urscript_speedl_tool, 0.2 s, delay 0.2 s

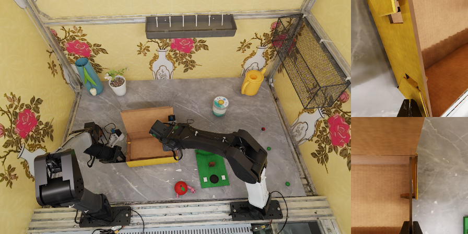R -18 845 414, -1 91 42, 99 -3 10, 2. L -247 861 338, 57 82 1, 81 -56 -17, 0. Camera 919, -1 84 55, 100 2 0

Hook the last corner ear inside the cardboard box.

speedl(in_tool([0.005, 0.001, 0.002, 0.00, 0.00, 0.00]), a=5) # right
rq_move(255) # right
speedl(in_tool([0.008, 0.013, 0.012, 0.01, 0.01, 0.01]), a=5) # left
rq_move(255) # left
